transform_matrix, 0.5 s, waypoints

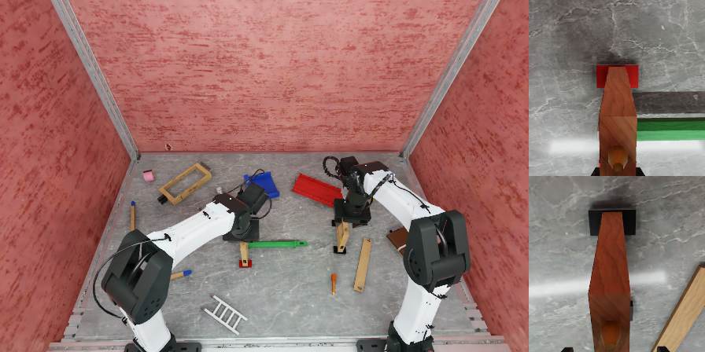R 344 -221 102, -1 0 -100, -11 -99 1, 48. L 308 101 98, 26 -4 -97, 0 -100 4, 16. Camera -101 51 885, 63 -2 -77, -1 -100 1
right matrix: 0.993 -0.114 -0.013 0.344 -0.114 -0.994 -0.005 -0.221 -0.013 0.006 -1.000 0.102; gripper: 0.048
left matrix: 0.966 0.000 0.257 0.308 0.009 -0.999 -0.036 0.101 0.257 0.037 -0.966 0.098; gripper: 0.016

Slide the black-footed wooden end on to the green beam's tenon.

right matrix: 0.993 -0.114 -0.007 0.349 -0.114 -0.993 0.001 -0.221 -0.007 -0.001 -1.000 0.096
left matrix: 0.967 -0.001 0.257 0.308 0.009 -0.999 -0.038 0.101 0.256 0.039 -0.966 0.098; gripper: 0.000
